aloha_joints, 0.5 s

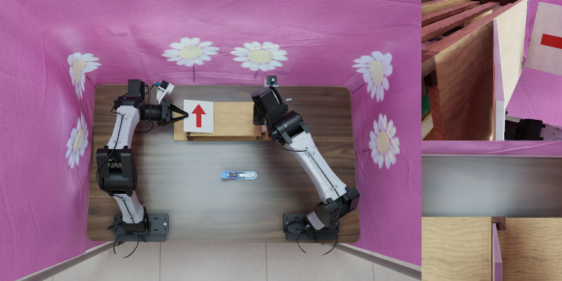R joints 32 102 101 -64 15 28, 380 -126 219, 48 0 -88, 0 -100 0, 3. L joints -1 118 83 -56 72 -1, 376 145 138, -1 -95 -31, 1 -31 95, 3. Camera 82 57 1314, 17 0 -99, 0 -100 0
[-0.016, 2.055, 1.449, -0.970, 1.257, -0.015, 0.03, 0.552, 1.779, 1.758, -1.120, 0.258, 0.495, 0.03]

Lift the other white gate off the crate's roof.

[-0.039, 1.667, 0.931, -0.139, 1.144, -0.795, 0.00, 0.551, 1.769, 1.758, -1.118, 0.260, 0.489, 0.00]
